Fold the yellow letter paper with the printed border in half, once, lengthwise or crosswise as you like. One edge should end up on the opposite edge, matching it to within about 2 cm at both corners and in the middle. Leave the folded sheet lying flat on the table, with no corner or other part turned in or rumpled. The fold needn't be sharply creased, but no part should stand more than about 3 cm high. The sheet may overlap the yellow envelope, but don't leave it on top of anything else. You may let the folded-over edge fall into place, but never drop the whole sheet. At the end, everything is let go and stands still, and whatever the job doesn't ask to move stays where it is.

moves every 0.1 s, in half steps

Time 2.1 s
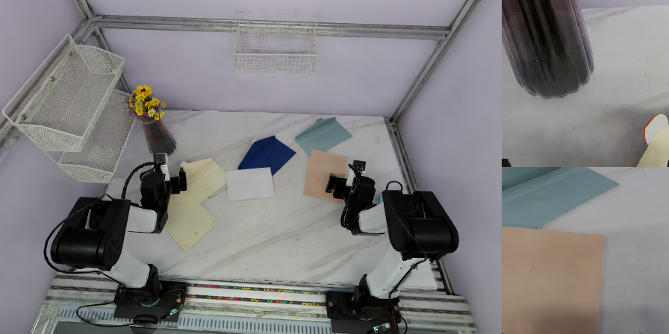C557 R584704373513544589599504484094 L424695378491538592599509506095

L514492481486510499493
L527482460474518498493
L539474442464526497488
L548478434456530498492
L556504423446534503489
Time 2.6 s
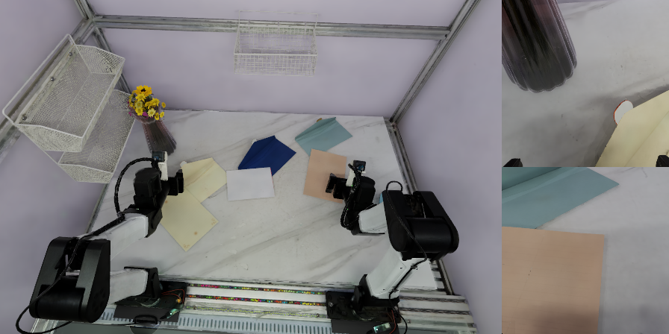C557 R584704373513544589599504484094 L429687371500549587600507496080

L560522410438536505492
L560530402436536508488
L557524399441534509492
L539518422457526508500
L537516420459524510492
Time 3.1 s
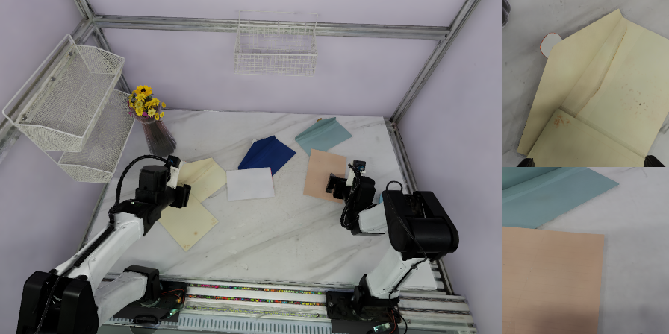C557 R584704373513544589599504484094 L439690356513573567597505475065

L539512420459524510492
L537502437469522509500
L536500435469522509492
L536504427467524511493
L531502441473520510500
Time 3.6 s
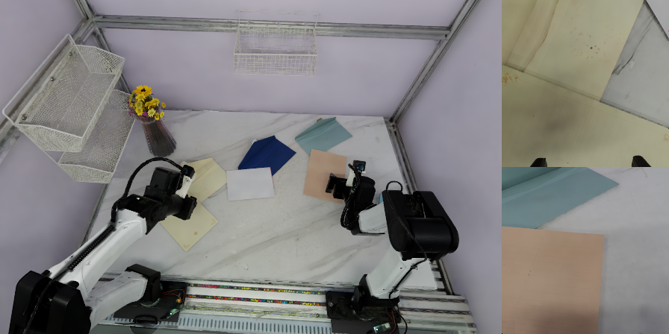C557 R584704373513544589599504484094 L447692344517586547591504459052

L529508439471520513492
L528516435465522515492
L534524429460526520495
L528526435462524519500
L516518452471516517500
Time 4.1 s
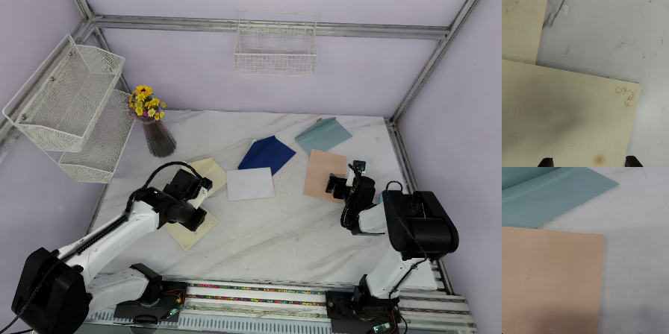C557 R584704373513544589599504484094 L454698332514596524582502443044

L509518461475514516500
L509514469477514516500
L512516473477514514500
L506510479483512512500
L503508484487512511500
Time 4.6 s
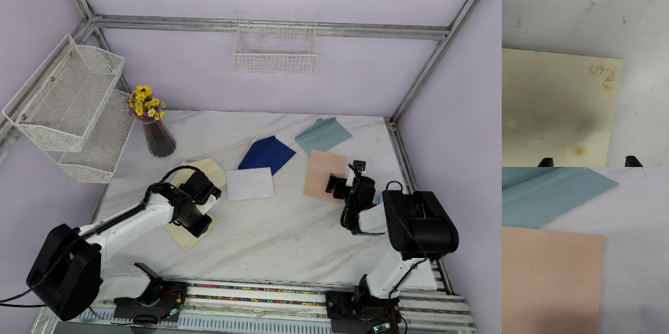C557 R584704373513544589599504484094 L456703327507599510578501437044

L503506486487512509500
L503508490487514511500
L503508490487514511500
L503508490487514511500
L503506490487514511500
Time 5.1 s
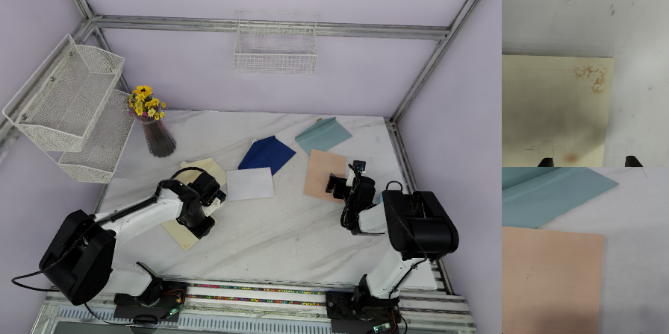C557 R584704373513544589599504484094 L457706326502600503574500433044

L501502492491510509500
L499496492494508505500
L497492492496506502500
L497492492496506502500
L497492494496504504500
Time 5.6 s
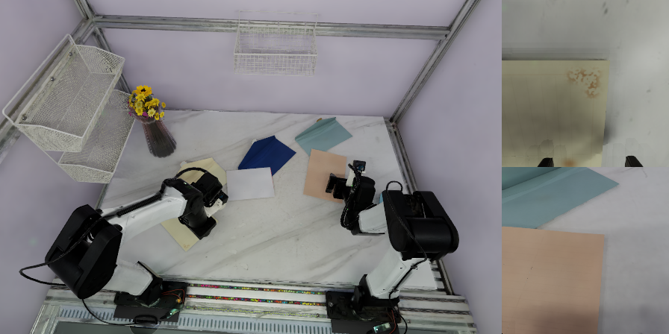C557 R584704373513544589599504484094 L457707326501600501572500431044

L497492494496504504500
L497492494
L498496496
L498498496
hold
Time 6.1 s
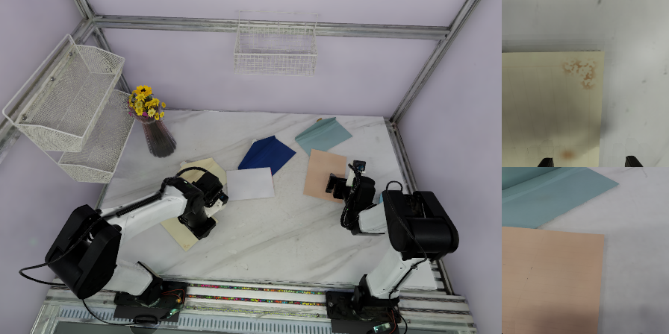C557 R584704373513544589599504484094 L457706325500600499571500430044

hold
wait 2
L500506498
L501510494
L501514490
L501520488502498498500
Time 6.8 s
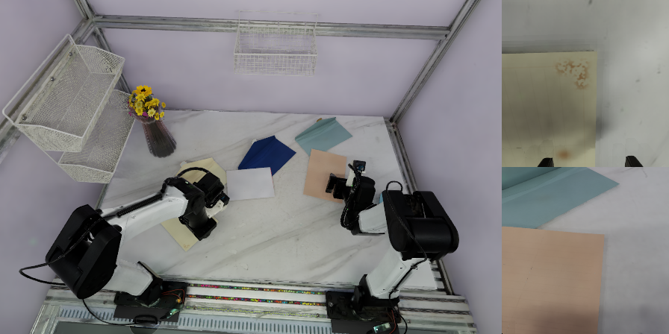C557 R584704373513544589599504484094 L458706324499600499570500429044

L497524484
L497524484
L499522490502494498500
L500522496504494498500
L500518498504494498500
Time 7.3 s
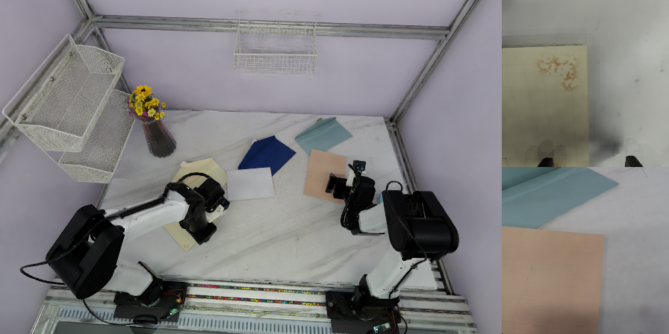C557 R584704373513544589599504484094 L458709322499600499570500428044

L498522496
L498524496
L496524496
L496524496
L498526496
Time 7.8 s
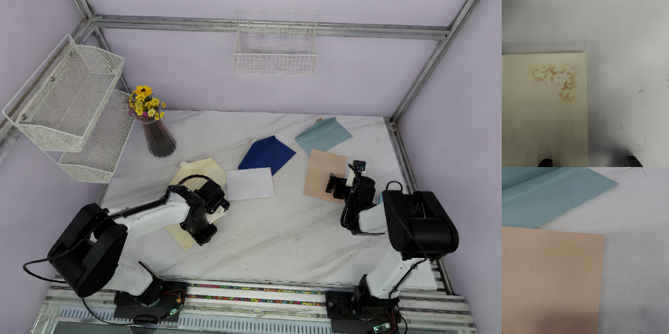C557 R584704373513544589599504484094 L458711322500600500570500428044

L496524496
L496528496
L500500500500500500500
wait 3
L502502502502500500460
L502502502502500500460
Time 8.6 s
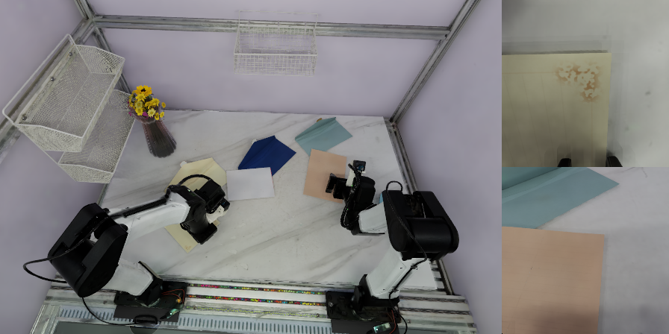C557 R584704373513544589599504484094 L457711323499600501570502428015

L504502498500500498479
L500504498498498498493
L500504496498498498493
L500504496498498498493
L496482498
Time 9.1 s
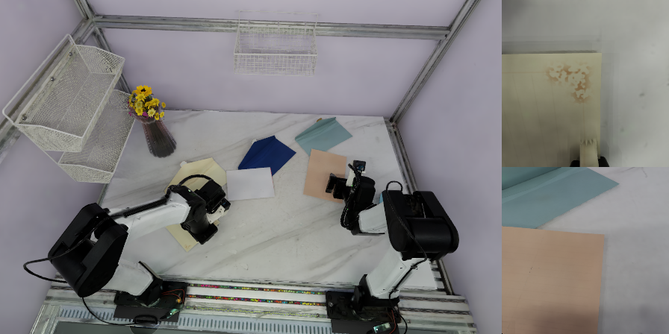C557 R584704373513544589599504484094 L458711323499600501570501428008

L494462501
L491438507
L487416515
L479406518500500498493
L471408515494502499493
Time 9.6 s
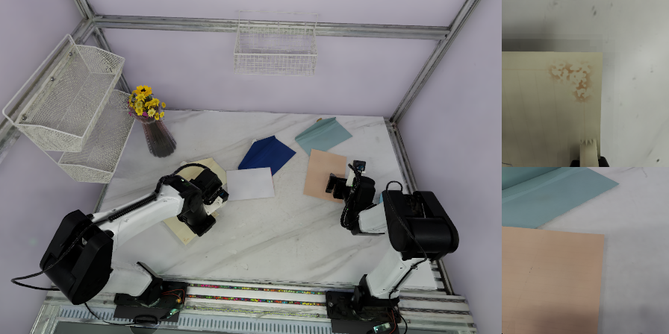C557 R584704373513544589599504484094 L458700327502600501571500429008

L472436502492504501493
L479464492494504501493
L484484483494506503493
L491486489
L492488495
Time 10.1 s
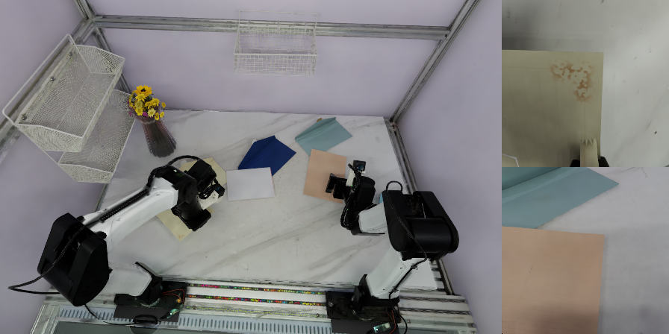C557 R584704373513544589599504484094 L455695326501600498570497429008

L494488499
L496488500
L498490502
L500492504
L500496504
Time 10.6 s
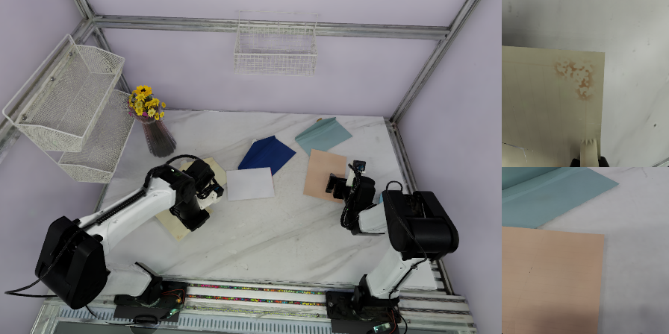C557 R584704373513544589599504484094 L454694326501600498569497428008

hold
hold
hold
hold
hold
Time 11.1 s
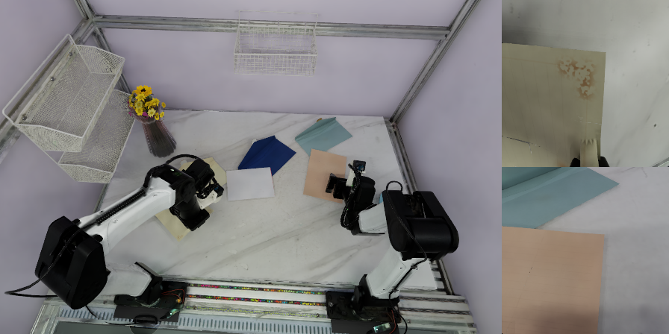C557 R584704373513544589599504484094 L454694326502600498569497428008

hold
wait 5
L483464517496496496493
L465430535491494493493
L448418551487496489493
L440434543481504488493
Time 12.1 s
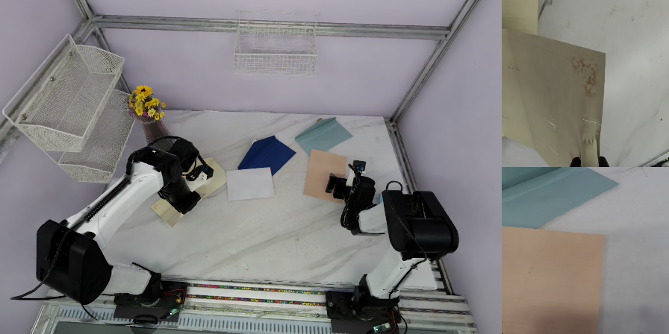C557 R584704373513544589599504484094 L449682336507600501574495433008

L437476532473510488493
L440502527471514486493
L463514513475514488493
L467526517479514488493
L466532525481512486493
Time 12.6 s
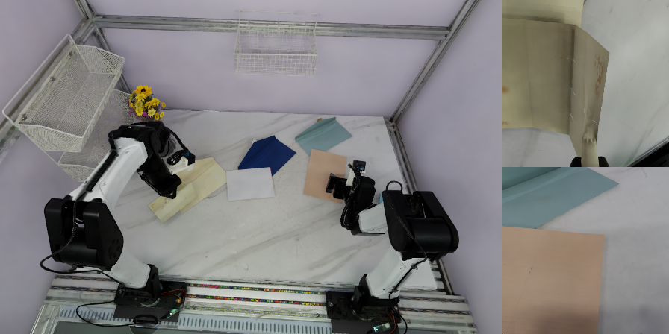C557 R584704373513544589599504484094 L436681345513599489573483434008

L470532527485510485493
L465542533485508485493
L467544533485510485493
L469544537487508485493
L469556535487506485493
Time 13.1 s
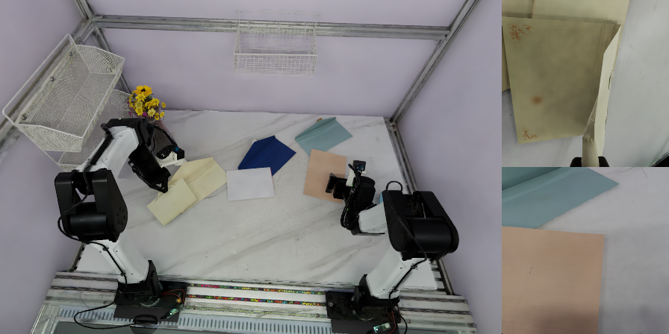C557 R584704373513544589599504484094 L427689353519596481571473435008

L474562528489506485493
L476564528491506487493
L484562523493506491493
L492554519497506492493
L497546512497504494493
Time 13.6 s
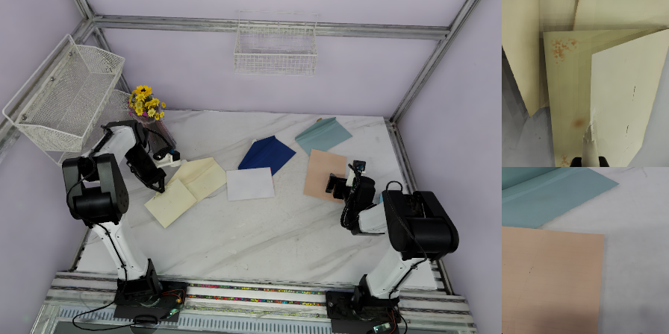C557 R584704373513544589599504484094 L421699358523595477569468435008

L499542510497504494493
L500538504495502494493
L502536500495502494493
L506532495496502496493
L507534493496500496493
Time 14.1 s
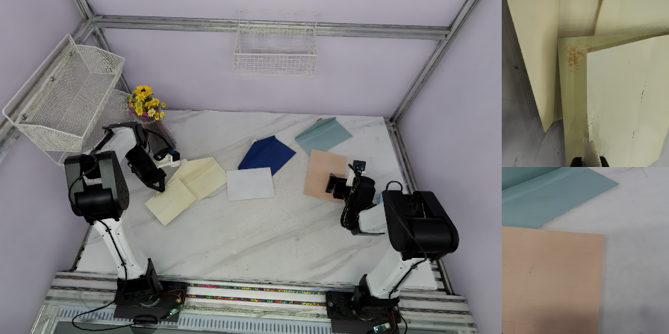C557 R584704373513544589599504484094 L420703361523595479568469433008

L509538487492500495493
L509542483490500495493
L509536483490500495493
L508530481490500495493
L508524481492500495493
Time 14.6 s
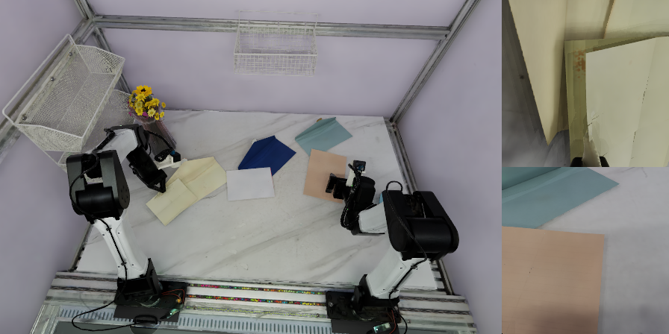C557 R584704373513544589599504484094 L420706361523595480568470433008

L508522481490500495493
L509518483492500495493
L507510489494500497493
L503504494
L502500496
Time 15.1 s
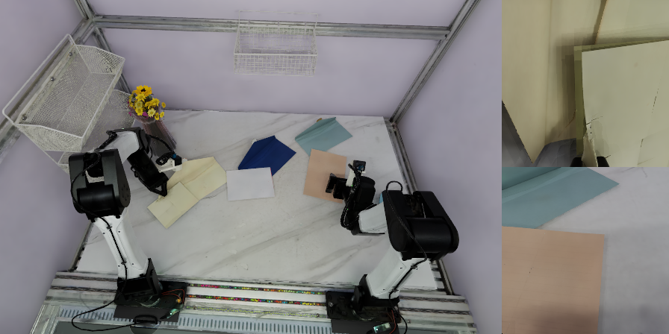C557 R584704373513544589599504484094 L421708359524594476568466435008

hold
hold
hold
L502500498498500500523
L502500498500502500523
L502500498498500500518
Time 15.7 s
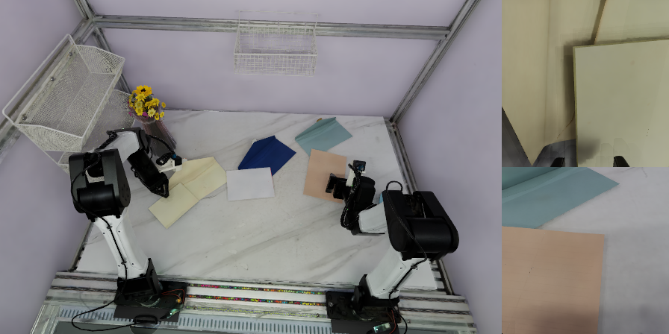C557 R584704373513544589599504484094 L421708359525594476567466435030

hold
hold
hold
L500476500505500506514
L500454502511500511514
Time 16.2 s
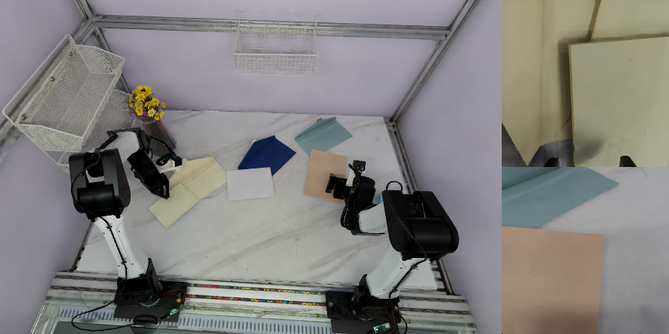C557 R584704373513544589599504484094 L421708359525594475567465435041

L504418500520500518534
L508384497529500528527
L519364490531500533539
L523366482531498535525
L522388478525496532513
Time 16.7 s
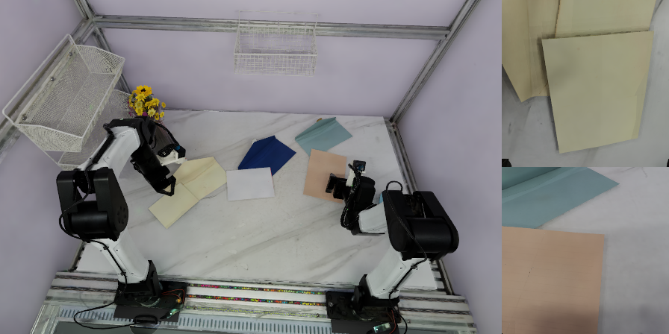C557 R584704373513544589599504484094 L427688357511599490568485428095

L518404480523494530500
L505436492518492523500
L494458503516492517500
L487474509513492511500
L489478513513494509500
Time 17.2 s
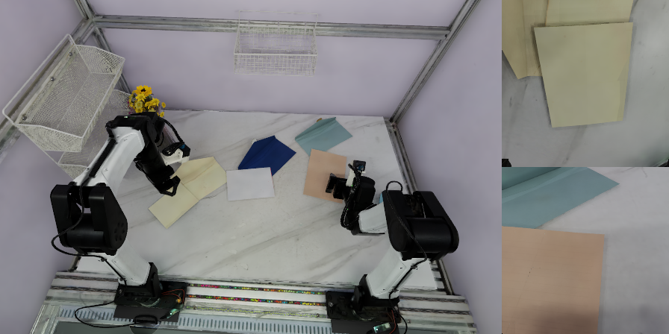C557 R584704373513544589599504484094 L429681354502600493569494428095

L491478515513494507500
L491478515512494505500
L493478515512496505500
L497482512510498503500
L499488508506500501500
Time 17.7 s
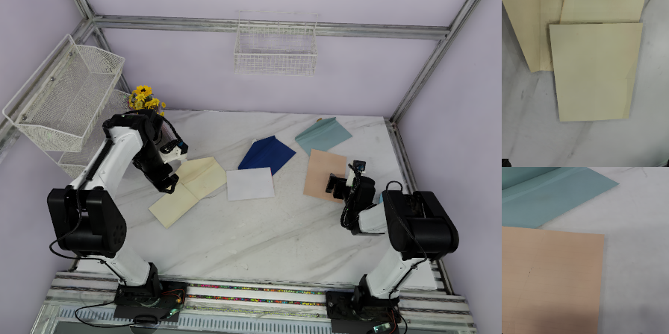C557 R584704373513544589599504484094 L428678355500600498571499430095

L501498506
L502502504
L502502502
hold
hold
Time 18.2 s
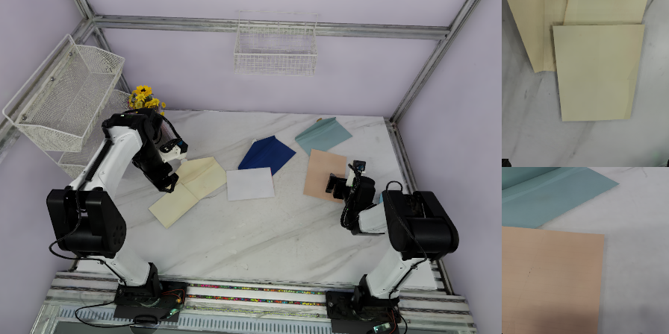C557 R584704373513544589599504484094 L428678355500600499571499430095

hold
hold
hold
hold
hold
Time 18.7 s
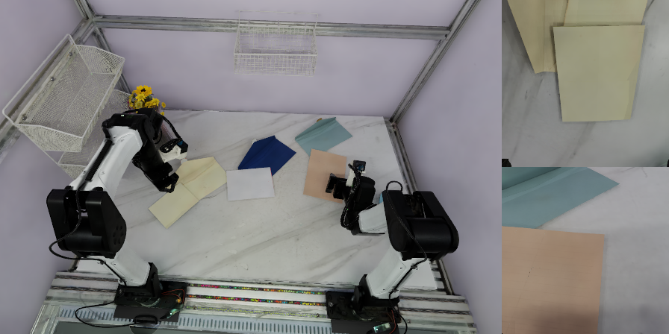C557 R584704373513544589599504484094 L428678355500600499571500430095

hold
hold
hold
hold
hold
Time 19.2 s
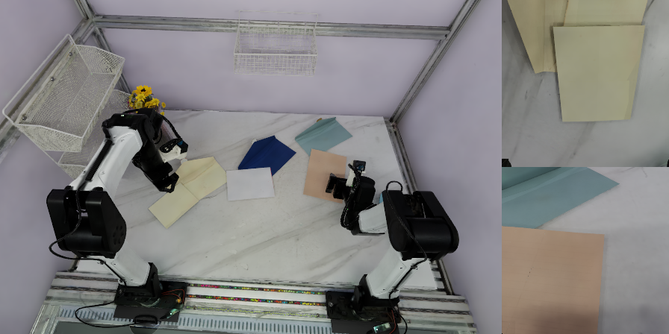C557 R584704373513544589599504484094 L428678355500600499571500430095

done
